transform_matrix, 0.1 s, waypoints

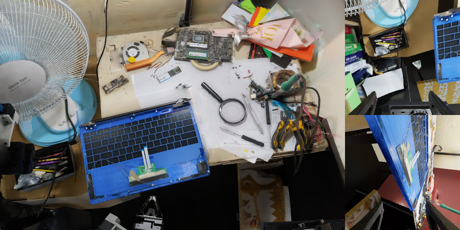R 90 67 23, 89 -12 -45, 44 -11 89, 60. L 194 363 138, 16 0 -99, -1 -100 0, 74. Camera 29 17 810, 36 -1 -93, -4 -100 0
right matrix: 0.158 0.436 0.886 0.090 0.986 -0.114 -0.120 0.067 0.049 0.893 -0.448 0.023; gripper: 0.060
left matrix: 0.986 -0.012 0.164 0.194 -0.011 -1.000 -0.002 0.363 0.164 0.000 -0.986 0.138; gripper: 0.074

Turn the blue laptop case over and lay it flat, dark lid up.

right matrix: 0.112 0.397 0.911 0.097 0.993 -0.070 -0.091 0.073 0.028 0.915 -0.402 0.017; gripper: 0.061
left matrix: 0.986 -0.006 0.164 0.194 -0.006 -1.000 0.000 0.363 0.164 -0.001 -0.986 0.138
